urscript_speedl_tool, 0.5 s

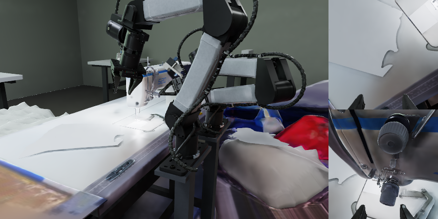R -1 199 942, -90 41 13, 20 12 97, 40. L -132 157 767, -28 93 21, 90 18 41, 46. Camera 332, 0 27 96, 100 -1 0

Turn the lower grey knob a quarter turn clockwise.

speedl(in_tool([-0.005, -0.001, 0.024, -0.01, -0.01, -0.04]), a=5) # right
rq_move(147) # right
speedl(in_tool([0.000, 0.000, 0.000, 0.00, 0.00, 0.00]), a=5) # left
rq_move(130) # left
